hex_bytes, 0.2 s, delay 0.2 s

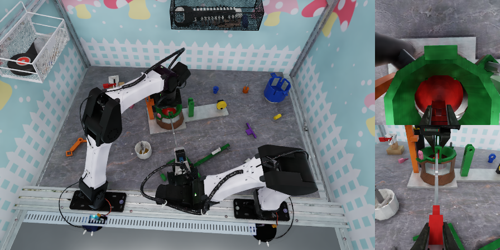R -24 724 338, -20 27 94, 98 -1 21, 14. L -77 735 595, -8 95 32, 98 2 19, 16. Camera 845, 1 83 56, 100 -1 0

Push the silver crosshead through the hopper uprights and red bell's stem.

800800800800800800FFF7FA7FE8098147DF803FFF
